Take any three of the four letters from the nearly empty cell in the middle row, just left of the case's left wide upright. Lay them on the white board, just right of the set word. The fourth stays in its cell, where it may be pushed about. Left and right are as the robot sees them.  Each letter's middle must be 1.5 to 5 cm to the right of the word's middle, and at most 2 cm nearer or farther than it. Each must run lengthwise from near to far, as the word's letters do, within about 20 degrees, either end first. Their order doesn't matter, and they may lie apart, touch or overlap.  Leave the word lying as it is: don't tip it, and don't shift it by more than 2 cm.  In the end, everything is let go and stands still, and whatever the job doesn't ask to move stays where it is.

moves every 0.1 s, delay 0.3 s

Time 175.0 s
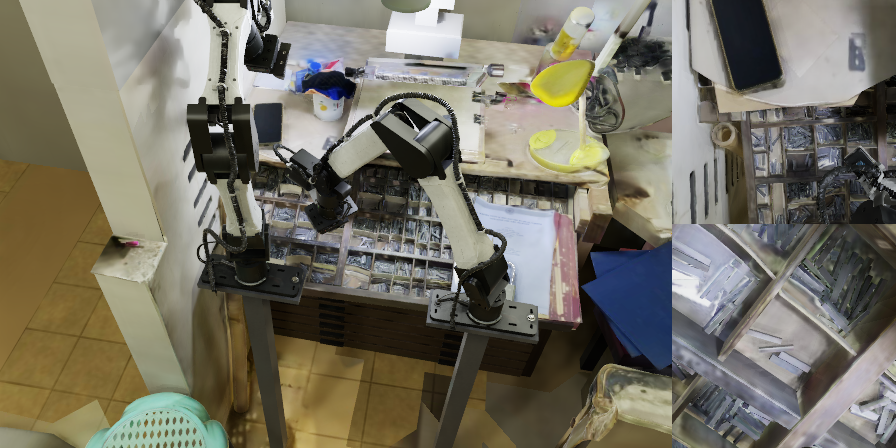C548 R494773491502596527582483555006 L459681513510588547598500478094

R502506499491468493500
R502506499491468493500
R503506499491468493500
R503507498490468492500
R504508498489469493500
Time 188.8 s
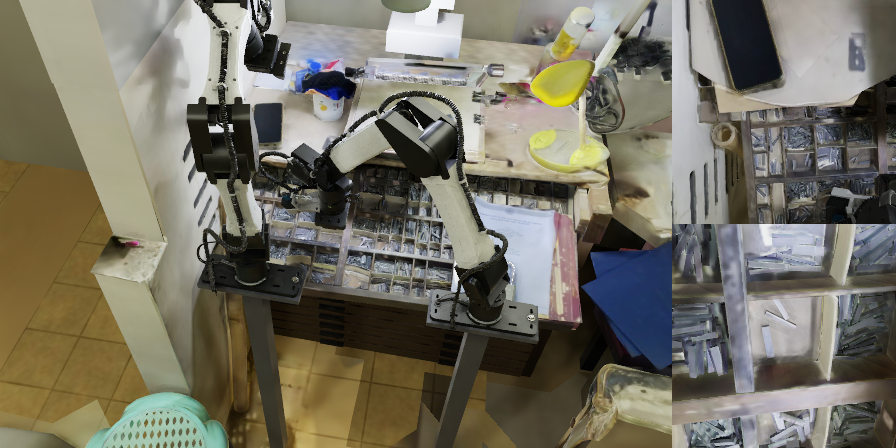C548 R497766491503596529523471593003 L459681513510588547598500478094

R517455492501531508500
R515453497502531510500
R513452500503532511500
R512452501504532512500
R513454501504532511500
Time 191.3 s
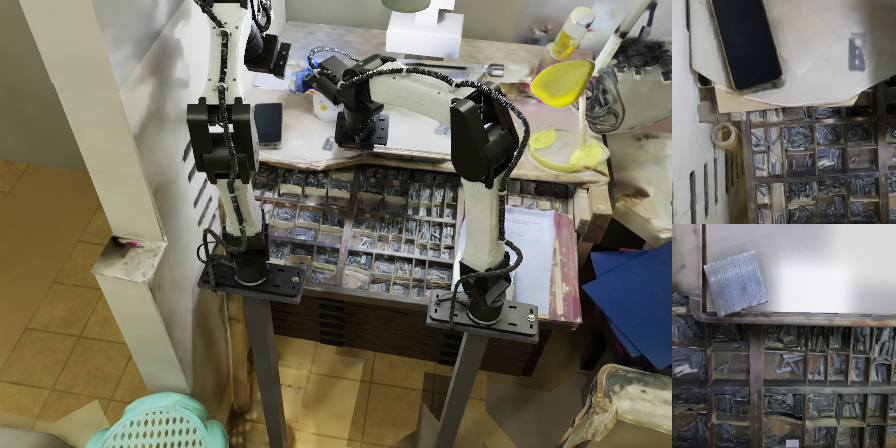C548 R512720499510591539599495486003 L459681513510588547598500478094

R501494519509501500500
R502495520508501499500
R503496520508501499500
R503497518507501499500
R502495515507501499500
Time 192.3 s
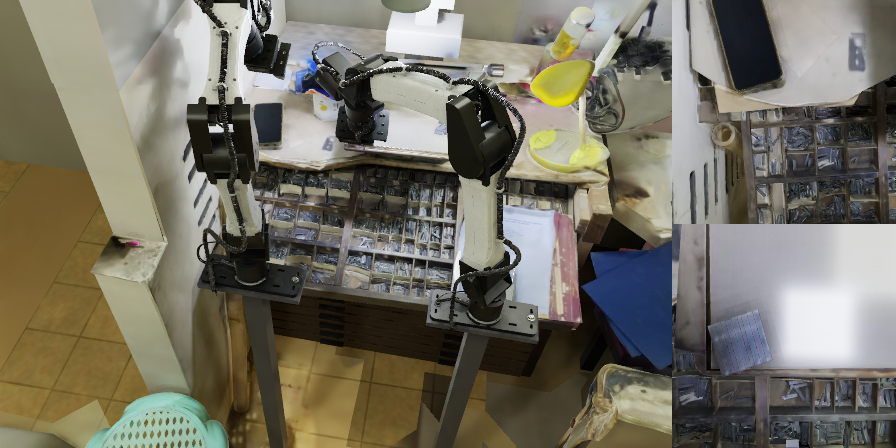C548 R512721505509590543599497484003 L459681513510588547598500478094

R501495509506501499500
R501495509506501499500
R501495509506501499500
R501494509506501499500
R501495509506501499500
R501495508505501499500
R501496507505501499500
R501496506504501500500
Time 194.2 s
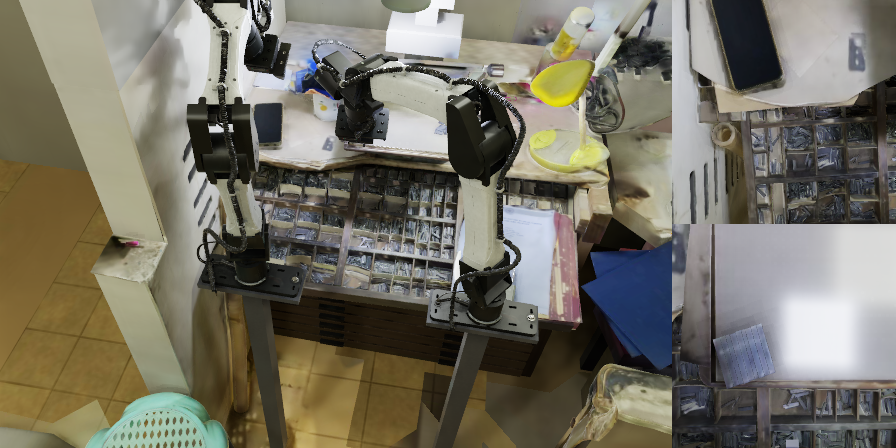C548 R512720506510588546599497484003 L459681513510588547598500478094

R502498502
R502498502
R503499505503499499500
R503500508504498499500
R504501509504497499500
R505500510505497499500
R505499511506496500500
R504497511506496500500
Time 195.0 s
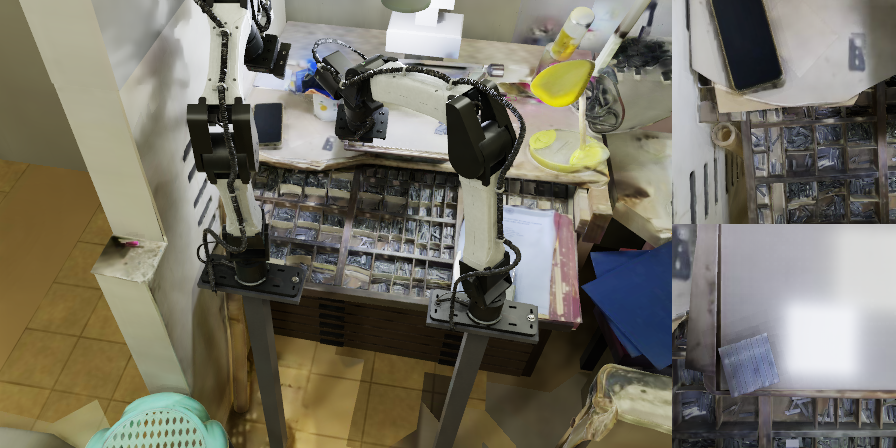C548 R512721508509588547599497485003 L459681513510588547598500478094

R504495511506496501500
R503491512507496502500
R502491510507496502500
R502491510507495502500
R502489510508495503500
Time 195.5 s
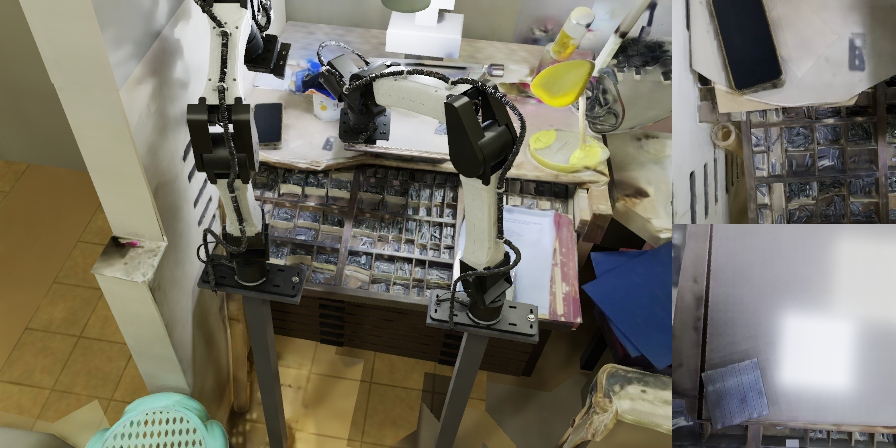C548 R514724511509587549599495490003 L459681513510588547598500478094

R502488510508495503500
R501486510508495504500
R500483511508495504500
R500484511508496504500
R500500500500500500500
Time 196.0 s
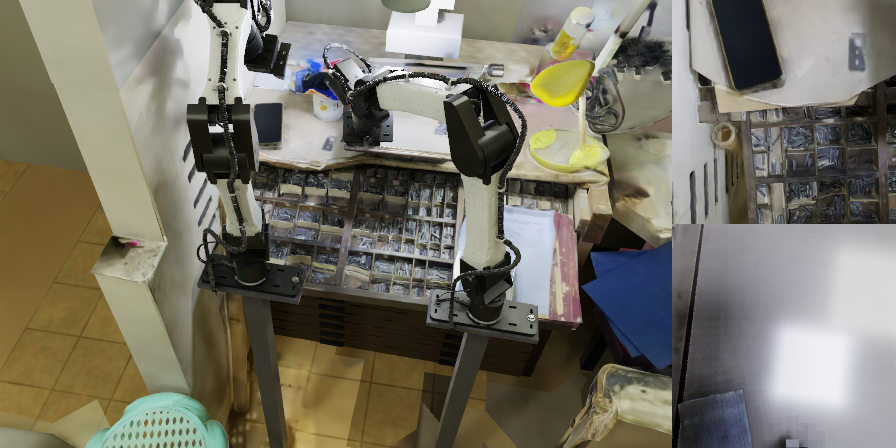C548 R515726513508585551600493495003 L459681513510588547598500478094

R500500500500500500500
hold
hold
R498495505502501502500
R496491509505501504500
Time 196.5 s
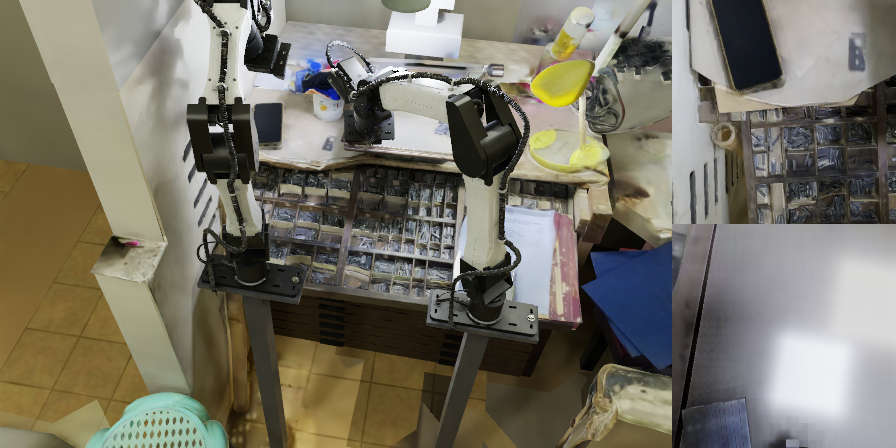C548 R515726514507585553600493498003 L459681513510588547598500478094

R497492511505501503500
R499493514505500503500
R498493513505500503500
R498493513505500503500
R498493513505501503500
R498493513505501504500
R498493513505501504500
R498493513505501504500
R498493513505501504500
R498493513505501504500
R498488512505501504500
R498483511505501504500
R499481511505501504500
R499479510505501503500
R497482507504501503500
R497485505504500502500
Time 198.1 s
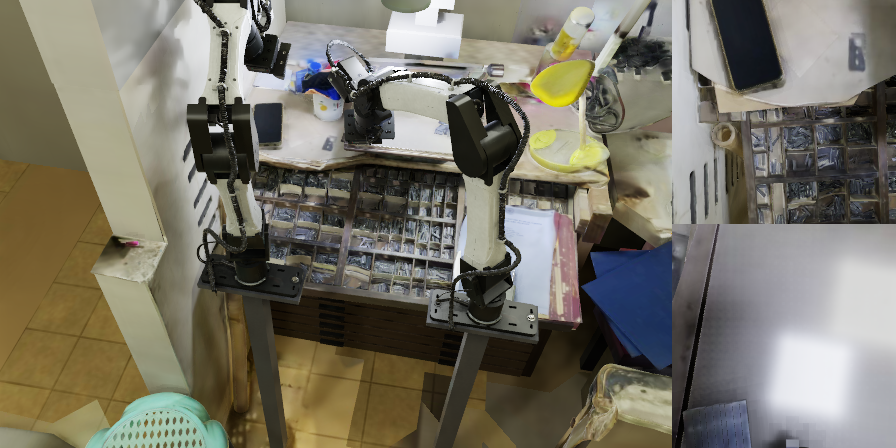C548 R516725515506584553600494498003 L459681513510588547598500478094

R498489503503500502500
R499490502
R499490502
R499490502
R499490502
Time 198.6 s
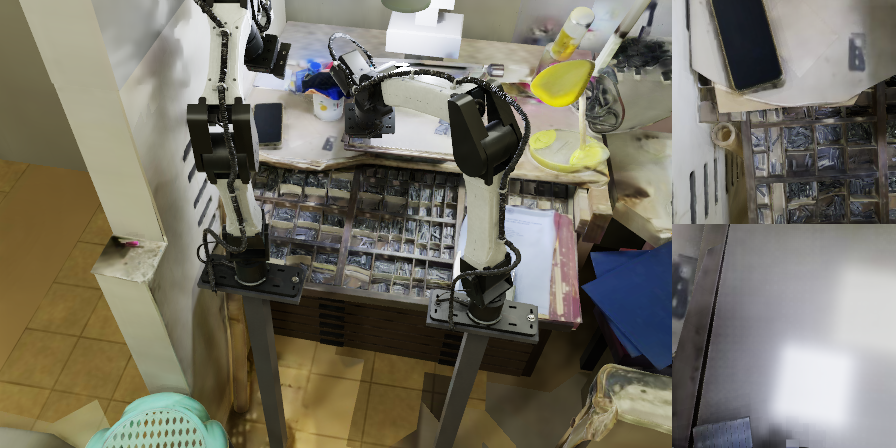C548 R515723517505583555600495498003 L459681513510588547598500478094

R499490502
R499491502
R499491502
R499491502
R499491502
R499491502
R499491502
R499491502
R499491502
R499491502
R499491502
R499491502
R499492502
R499493501
R500495501
R500496500
R500496500
R500496500
R500499500500500500500
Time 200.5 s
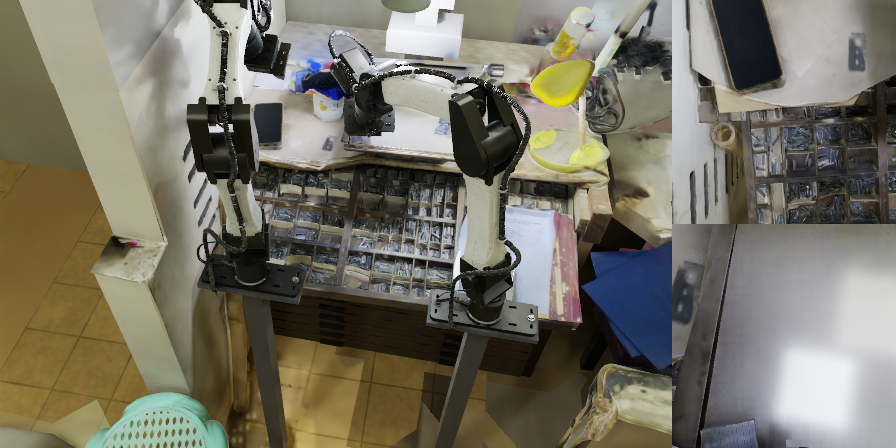C548 R515722517505583556600496498003 L459681513510588547598500478094

R500503500
R500503500
R501506500499500499500
R501508500
R501510500498500498500
R501512499498500498500
R501513499497500498500
R501515499497500497500
R501516499497500497500
R501518499496500497500
R501520499496500497500
R502522499496500496500
R501523498495500496500
R502525498495500496500
R502527498495500496500
R502528498494500495500
R502530498494500495500
R502532497494500495500
R502529497494500495500
R502527497495500496500
R502527497495500496500
R503527497495500496500
R503527497495500496500
R503527497495500496500
R503526497495500496500
R503526497495500496500
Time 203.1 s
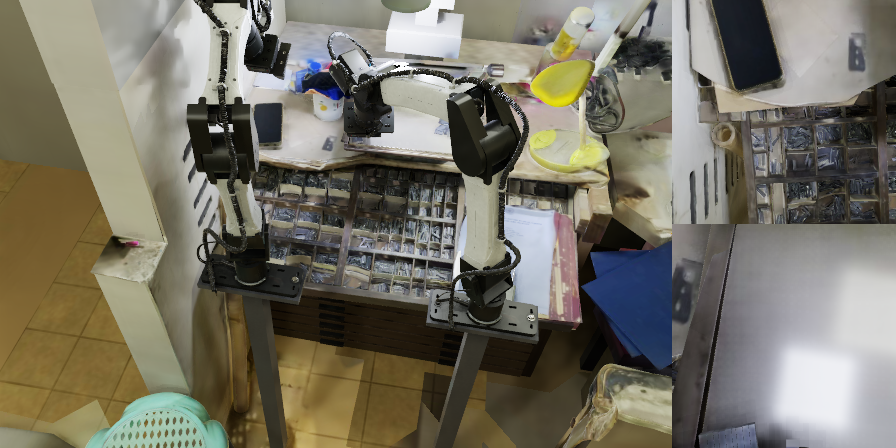C548 R515723517505583555600495498003 L459681513510588547598500478094

R503526497494500495500
R503526497494500496500
R503526497494500496500
R503526497495500496500
R503526497495500496500
R503526497495500496500
R503526497495500496500
R503526496495500496500
R503523497495500496500
R500500500500500500500
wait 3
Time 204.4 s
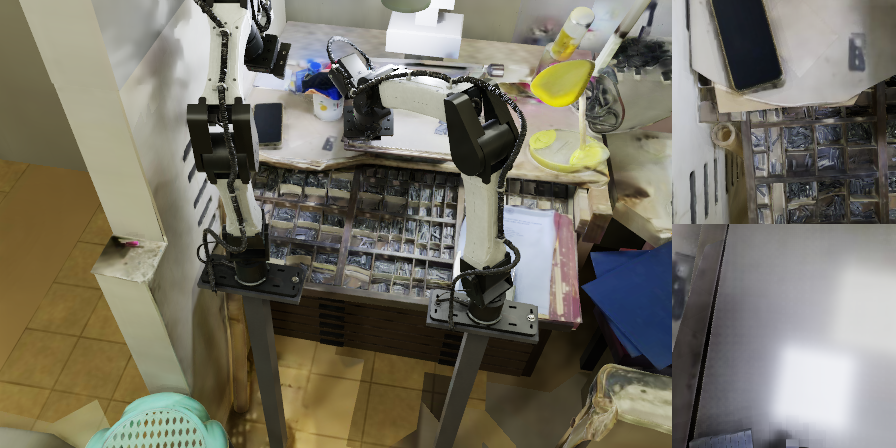C548 R515725517506584555600494498003 L459681513510588547598500478094

R500501500500500500514
R500501500500500500508
hold
hold
hold
hold
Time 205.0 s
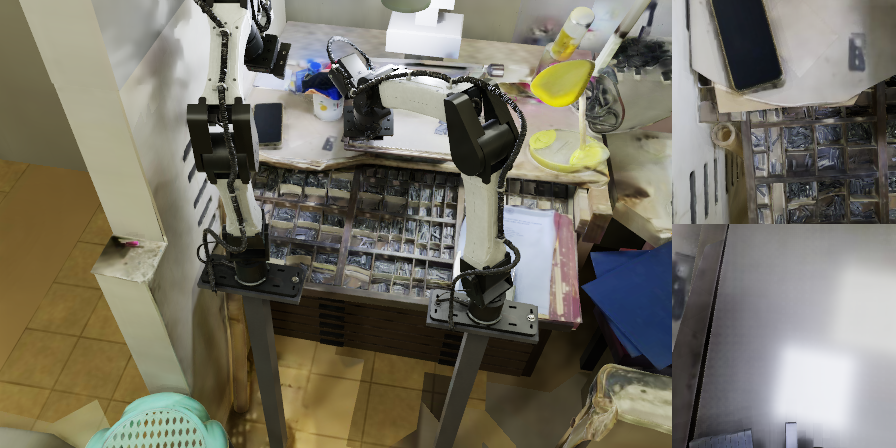C548 R515725517506584555600494498012 L459681513510588547598500478094

hold
R498494493
R496487486
R495478472
R496468459501500500500
R501469450504500502500
R509477447506501502500
R517491447505501501500
R513496465504502500500
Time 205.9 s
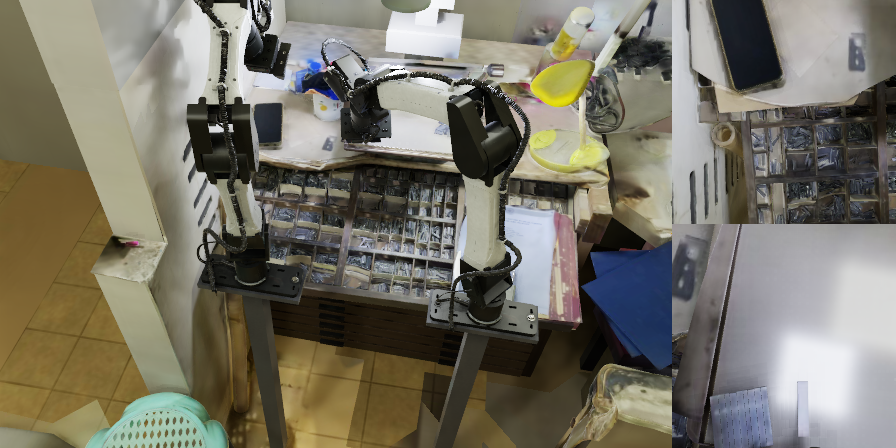C548 R512720510504583556600495501012 L459681513510588547598500478094

R504505472501496498495
R497513476499489495495
R491521476496483492495
R487521480494479491500
R481519487494478492500
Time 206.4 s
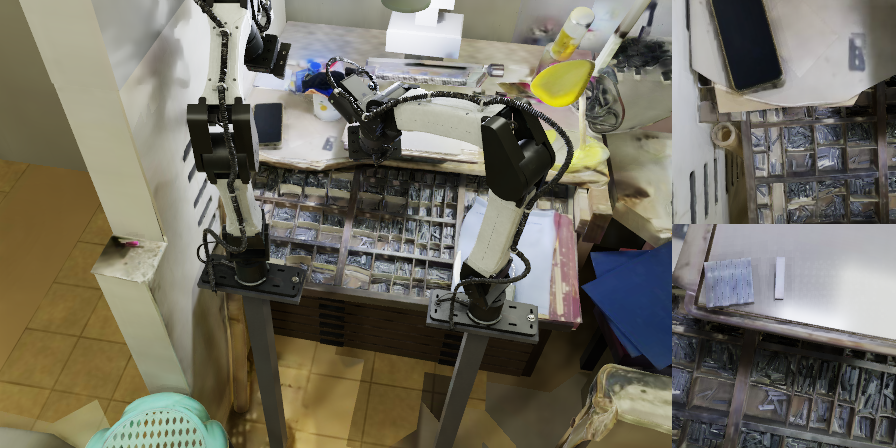C548 R517722495504582557600492505004 L459681513510588547598500478094

R479523488492477491500
R478530488489475489500
R478534487488475488500
R478532488488475488500
R476530489488474489500
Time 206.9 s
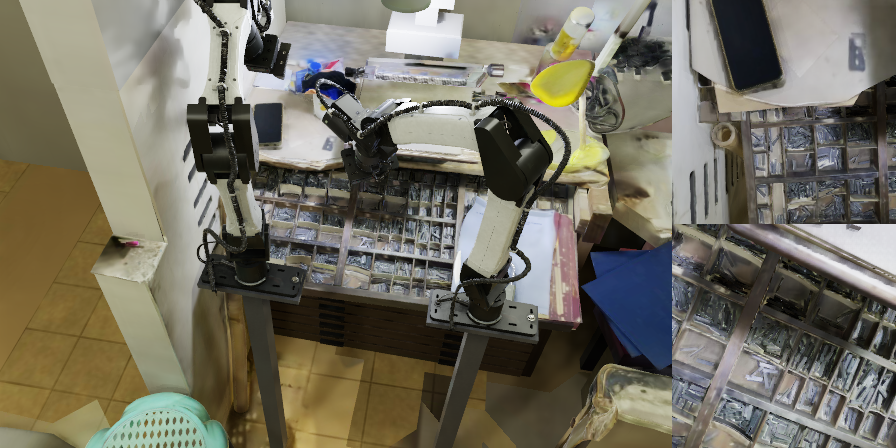C548 R513731490503586551594480529000 L459681513510588547598500478094

R475527491489474490500
R473524494490474491500
R472522495491474492500
R472523496491473492500
R474525496492473492500
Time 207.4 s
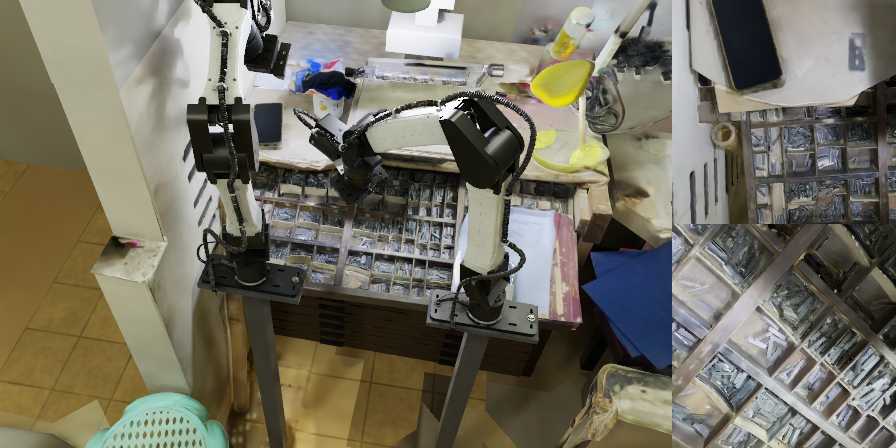C548 R509745488506592539577471557000 L459681513510588547598500478094

R474527497492472492500
R475528499494472492500
R475528501495471493500
R477529504496471494500
R477531507497470495500
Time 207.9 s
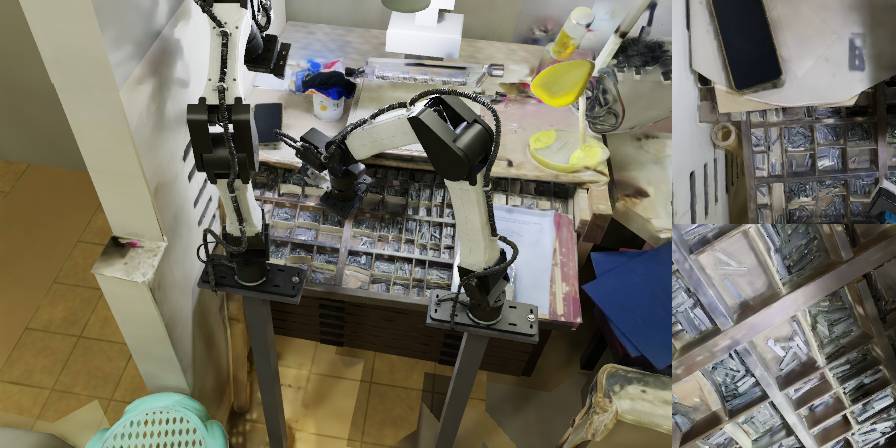C548 R503756488508594532552468579000 L459681513510588547598500478094

R478534510495472496500
R481533512494476498500
R482529511493480499500
R487524510492487501500
R490519508491492501500
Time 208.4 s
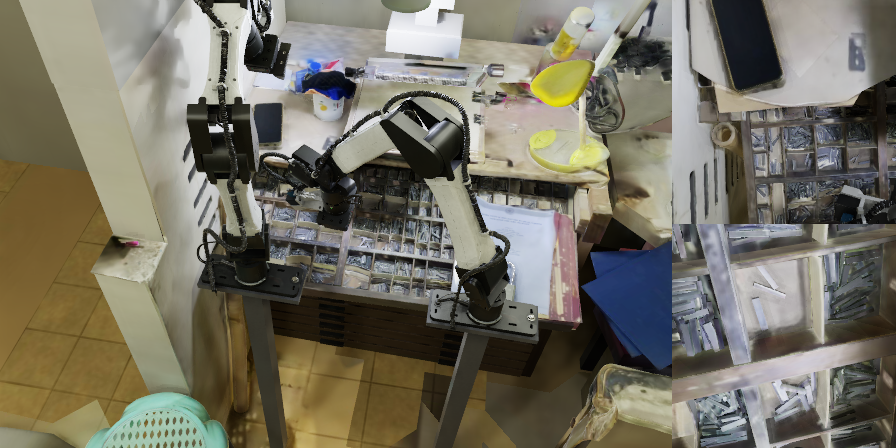C548 R498770491508595530520469593000 L459681513510588547598500478094

R492517504491495502500
R494515501491496501500
R496513498491497501500
R495511497492498501500
R496510497492498501500
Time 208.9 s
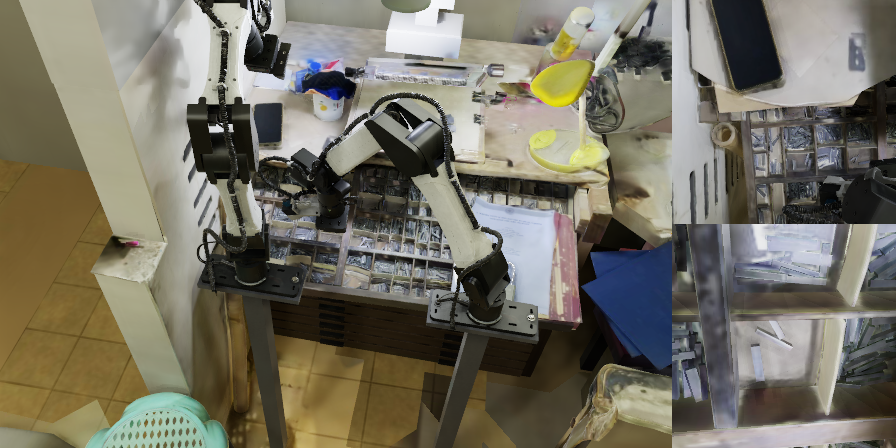C548 R497778495506597525510475596000 L459681513510588547598500478094

R497510497492499500500
R498512497492499500500
R499511495491499500500
R500509493492499499500
R500506492493499499500
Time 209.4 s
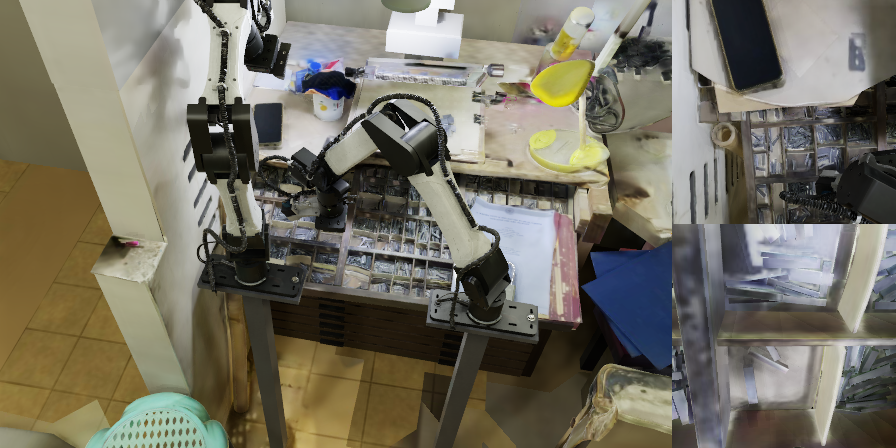C548 R495781498505597522509477597000 L459681513510588547598500478094

R500504491493500499500
R501504490493500499500
R501504490493500499500
R501504490493500499500
R501504490493500499500
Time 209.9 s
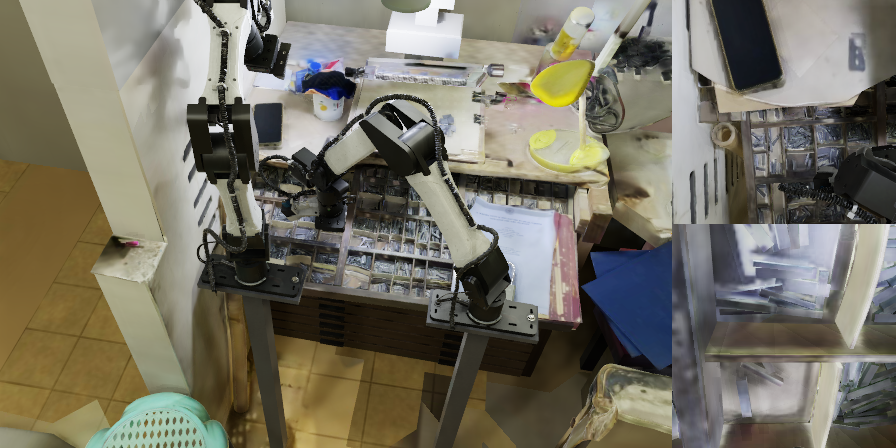C548 R495782498504598521509479597000 L459681513510588547598500478094

R502504490493500499500
R502504491494500499500
R502504491494500499500
R502504491494500499500
R502504491494500499500
R502504491494500499500
R502504492494500499500
R502503493495500499500
R501502496497500499500
R501501498
R500501499
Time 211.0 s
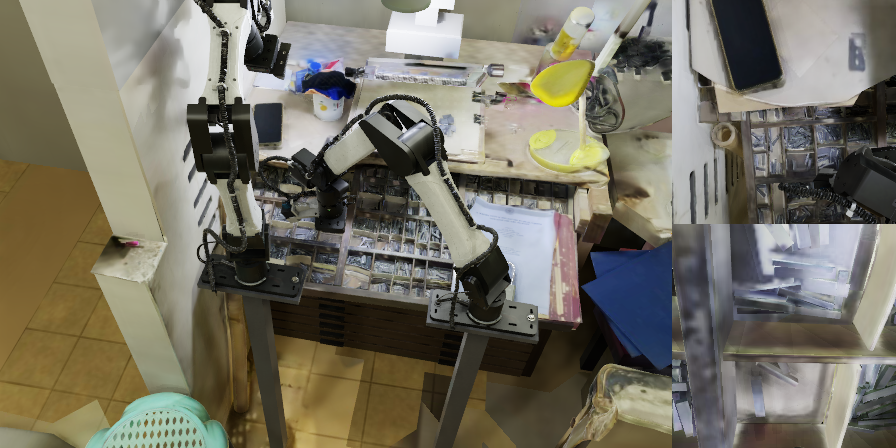C548 R495783496504598517509483598000 L459681513510588547598500478094

hold
R500503499
R500506500498500499500
R501512501498500498500
R501516502497500497500
R503519501497500497500
R503519501497500497500
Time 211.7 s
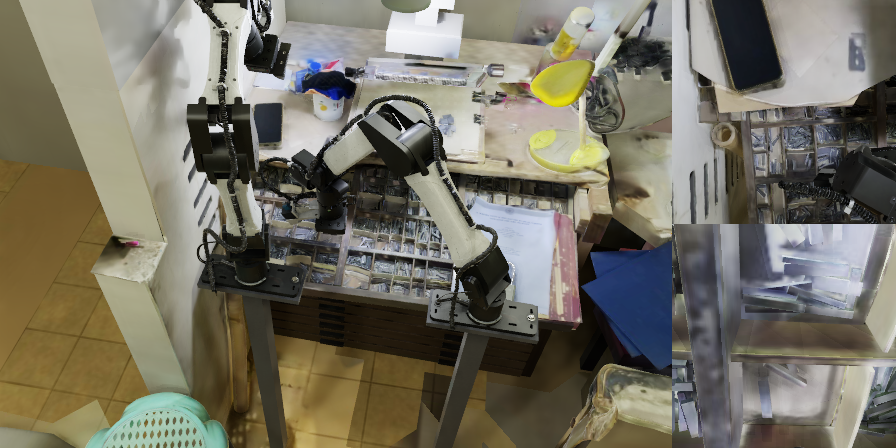C548 R495784496505599515509484598000 L459681513510588547598500478094

R503515500497500497500
R501511501
R501507501
R502505500
R502505500
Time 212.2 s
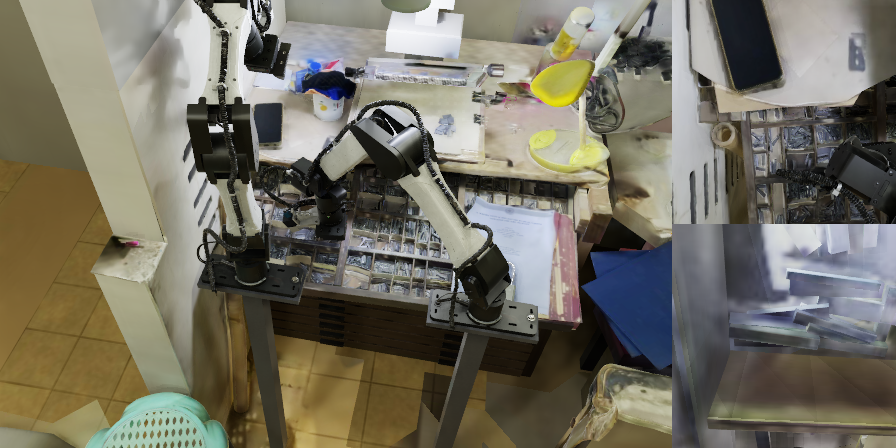C548 R496792497508599512509487599000 L459681513510588547598500478094

R501504500
R501504500499500499523
R501504500499500499523
R501504500499500499515
R503505498
R503505498
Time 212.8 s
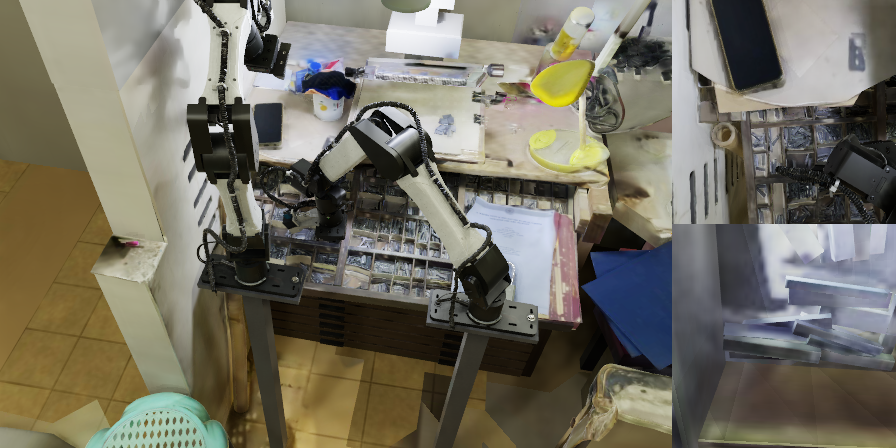C548 R496792497509599512508487599022 L459681513510588547598500478094

R503505498
R500494498501499500500
R498484499502499502500
R498473497503499503500
R498464494504499504500
R496461493506492505495
R492463494507486505495
R489466496509480505495
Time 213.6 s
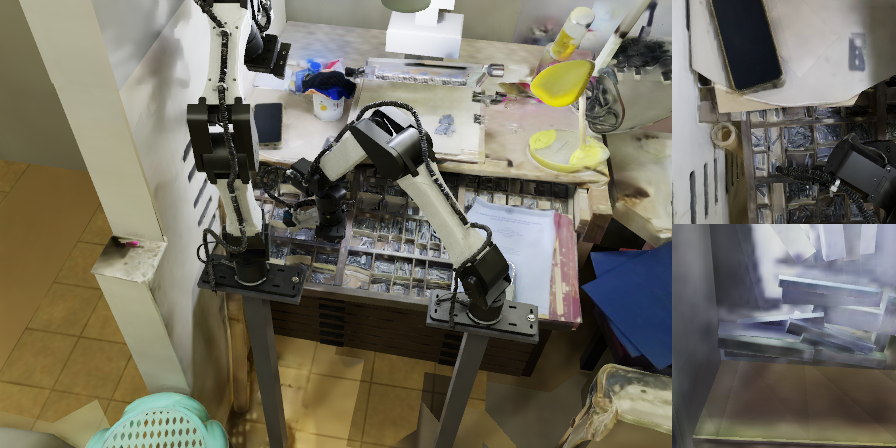C548 R497790497508599512509487599023 L459681513510588547598500478094

R485468495511476506500
R482467495512473507500
R479465497513471508500
R478470502512471509500
R478475504510472509500
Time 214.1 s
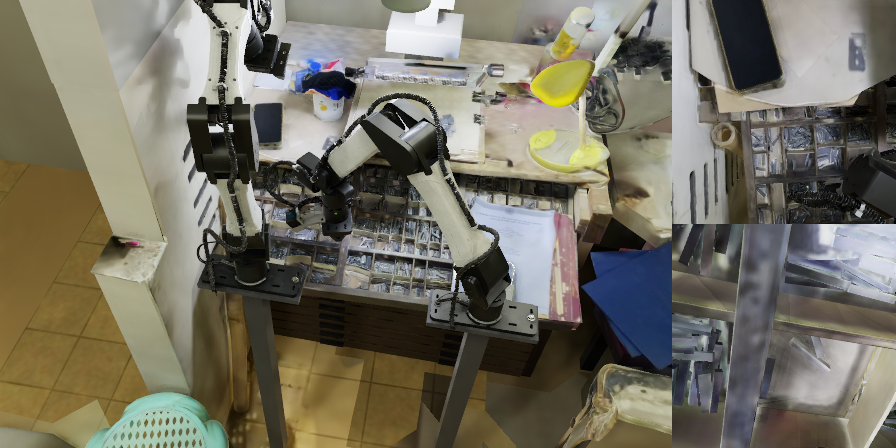C548 R498783492503599516489484598017 L459681513510588547598500478094

R481487507505479507500
R484495508501486506500
R486499509498492506500
R488502511498496505500
R492506509497498504500
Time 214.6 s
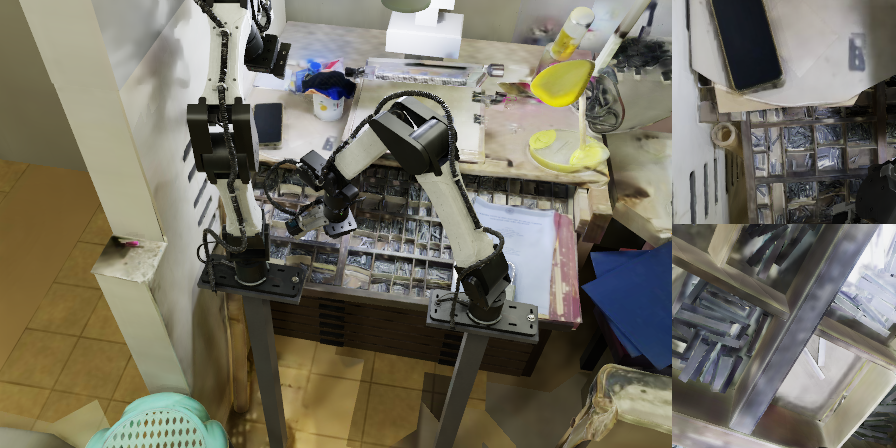C548 R495780492494598520463479591017 L459681513510588547598500478094

R495505504497498502500
R494504503497498502500
R493503504497499502500
R495505503497499502500
R498506502496500501500
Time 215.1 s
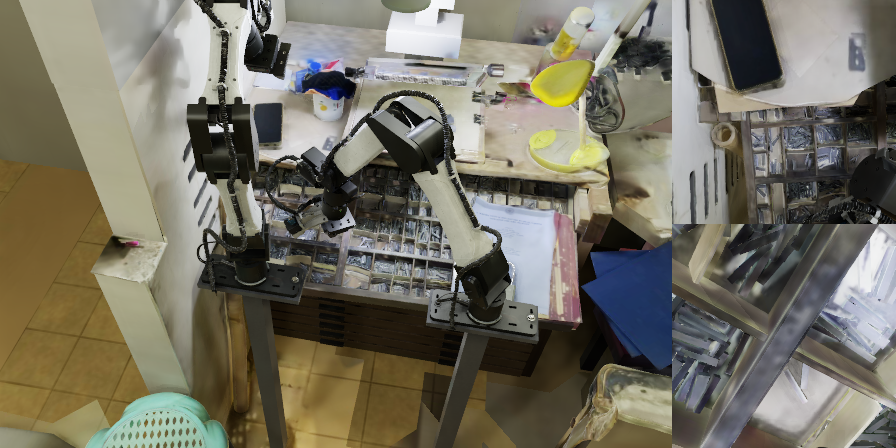C548 R493782495490598517461481590017 L459681513510588547598500478094

R499503500497499501500
R497500499
R496498499
R496497499
R497497499
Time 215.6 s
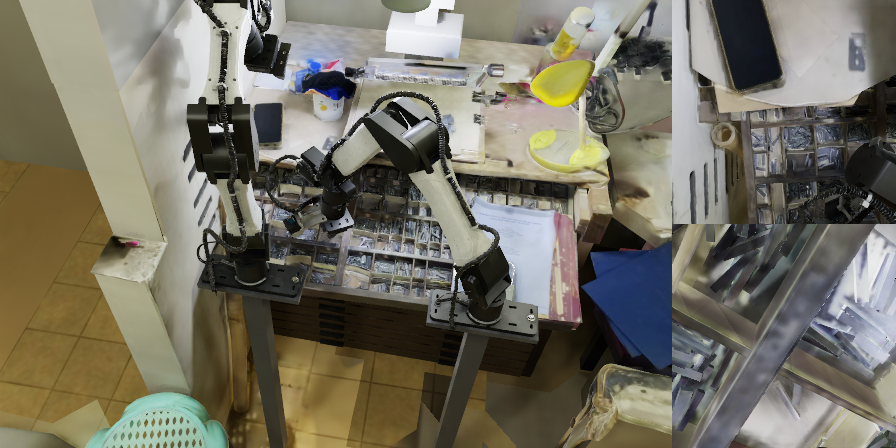C548 R493784497490599514461483591017 L459681513510588547598500478094

R497498499
R497498499
R497498499
R497497499
R497497499
R497498499
R497498499
R497498500
R497498500
R497498500
R498498499
R498498499
R498498499
R498498499
R498498500
R498498500
R498498500
R499498500
hold
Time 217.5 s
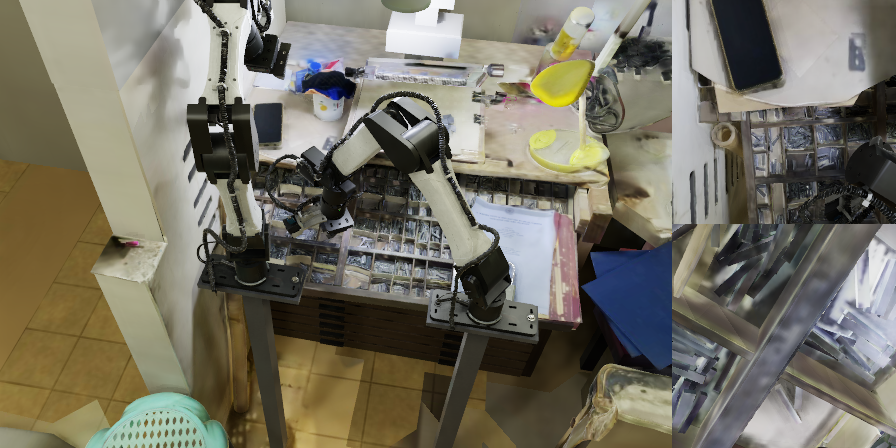C548 R492784496489599513461484590017 L459681513510588547598500478094

hold
R499501501
R499504501499500500500
R499505501
R499508502
R501510501499501498500
R501510502
R501510502
R502510502499501498500
R502509502
R502509502
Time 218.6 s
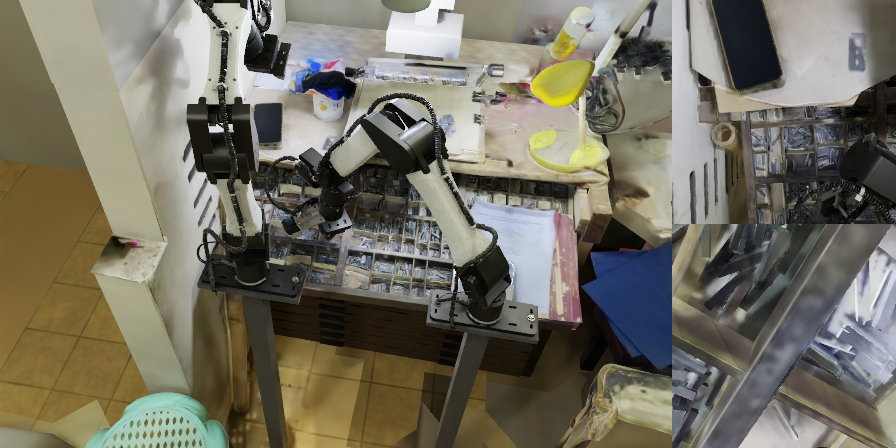C548 R491787497490599512460485591017 L459681513510588547598500478094

R503510502
R503509502
R502509503499501499500
R502507503
R502507502
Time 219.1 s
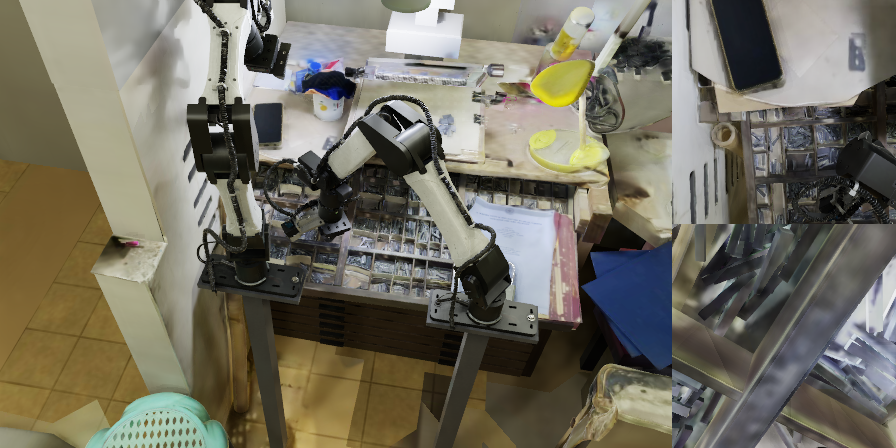C548 R491789497491599511460487591017 L459681513510588547598500478094

R503507501
R502507501
R502508501499500499500
R501508501
R500500500500500500500
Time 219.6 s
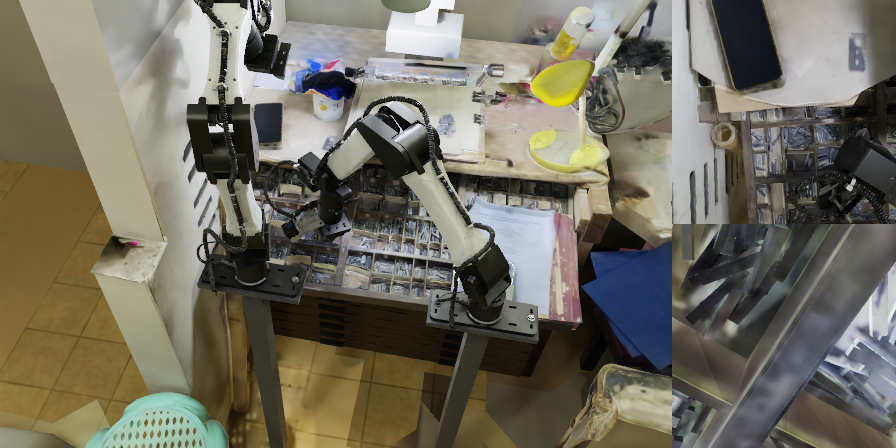C548 R491791498491599510461487591017 L459681513510588547598500478094

hold
hold
hold
R501502500
R502503499500500500500
R502504499
R502505499499500499500
R503506498
R503507498
R504508498
R504509498
R505510497498500498500
R506511497
R506512497498500498500
R500500500500500500500
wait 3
R497493503501500501500
R494485506503500503500
R494480504503500503500
R495476501504500504500
R497471498504500504500
R498467494504500504500
R497462492508500504500
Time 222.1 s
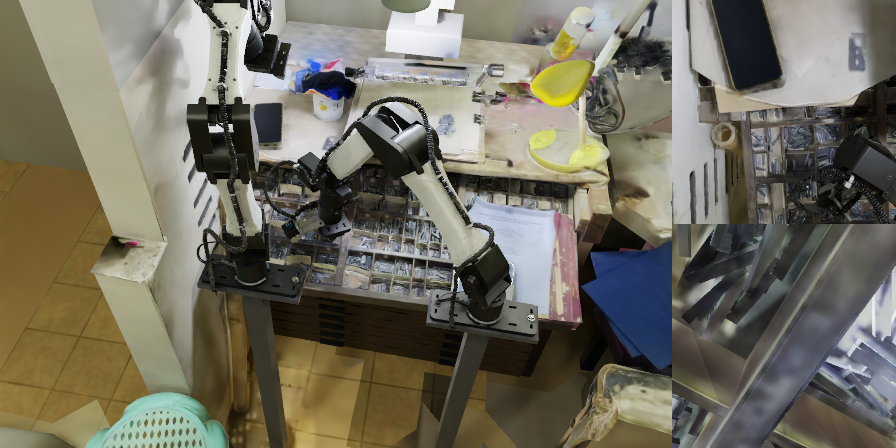C548 R491791498492599510461488591017 L459681513510588547598500478094

R498459489511500503500
R497469492510499502500
R494479499508500501500
R495492507504501501500
R498498509502502501500
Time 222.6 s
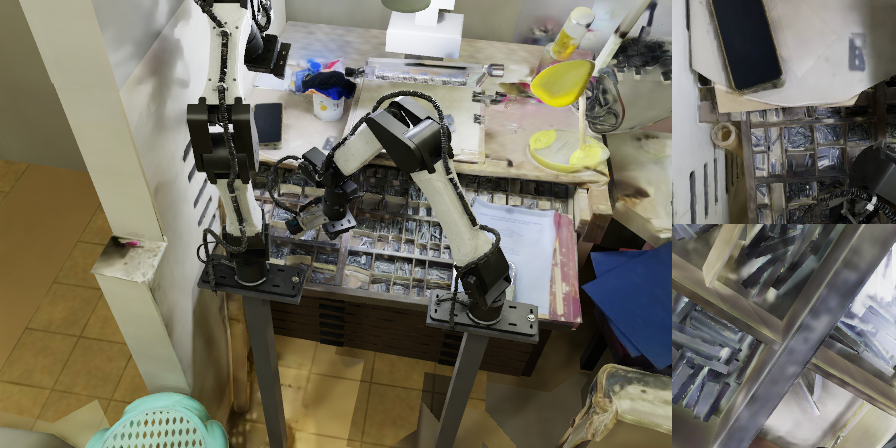C548 R493781492490599512459484590017 L459681513510588547598500478094

R498501510501502501500
R497504510500501500500
R499506509
R501509507498501499500
R503509504496501499500
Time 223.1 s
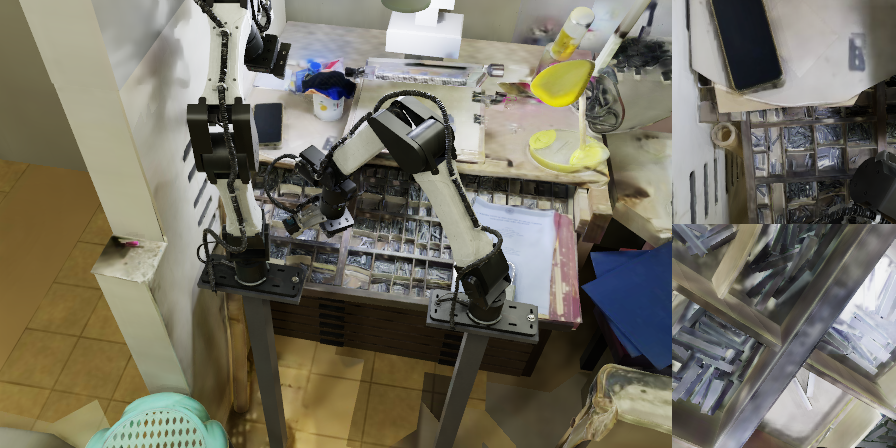C548 R491780494488598514458482589017 L459681513510588547598500478094

R502508503496501499500
R502506501
R502504499
R502503499
R501502499
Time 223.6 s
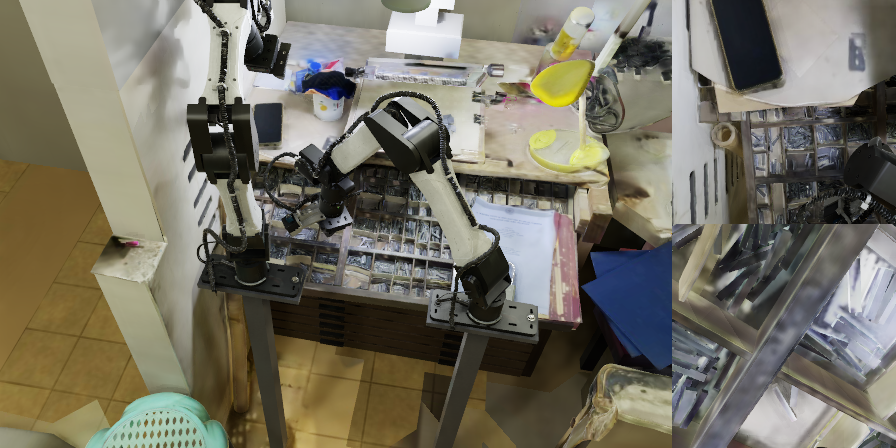C548 R491783496489599512460484590017 L459681513510588547598500478094

R501502500
R501502500
R501502500
R501502500
R502502500
R502502500
R502502500
R502502500
R502502500
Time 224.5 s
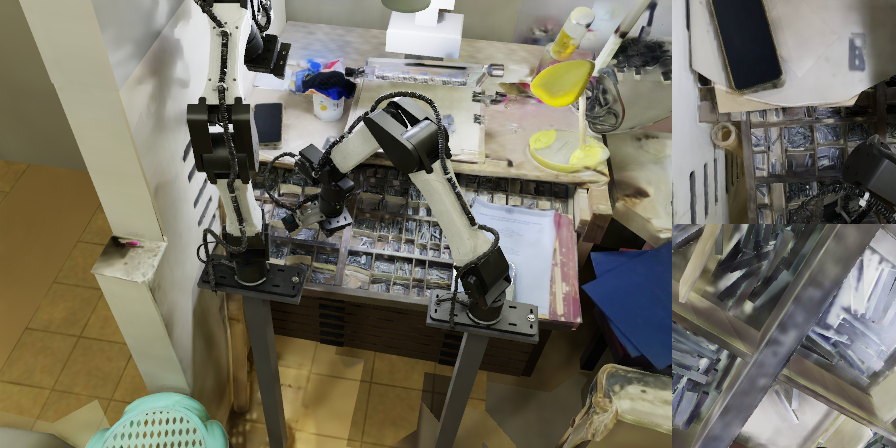C548 R491783496489599511460485590017 L459681513510588547598500478094

R502502500
R502502500
R501502500
R501501500
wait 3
R500502501
R500505501
R499506502
R499508503500500500500
R498507504500500500500
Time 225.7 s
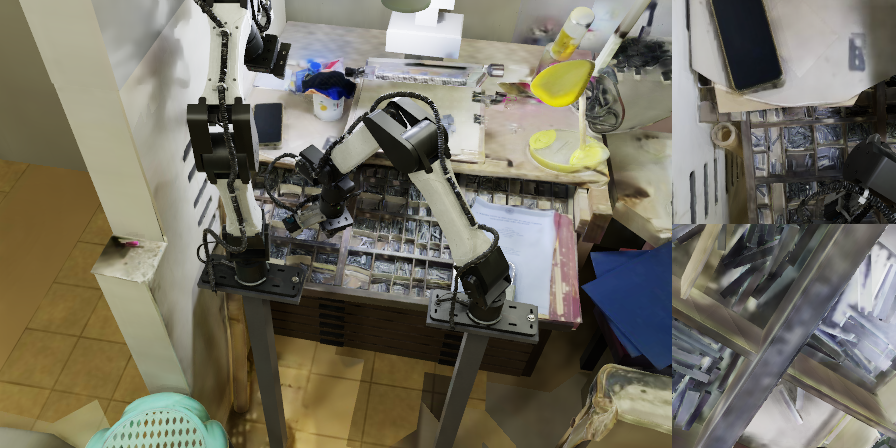C548 R492784496490599510460486590017 L459681513510588547598500478094

R498506504
R498506504
R498507504500500500500
R497507504
R497506504
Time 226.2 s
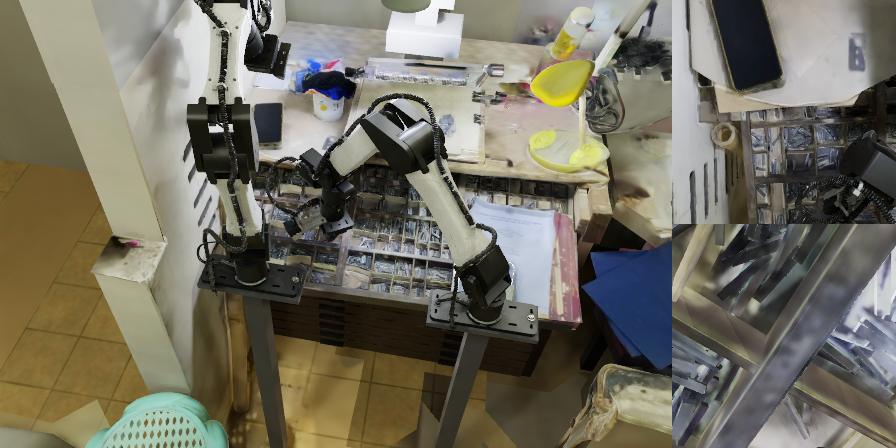C548 R493787496492599509460488591017 L459681513510588547598500478094

R498505503500500500500
R498505503
R498505503
R500504502
R499504502
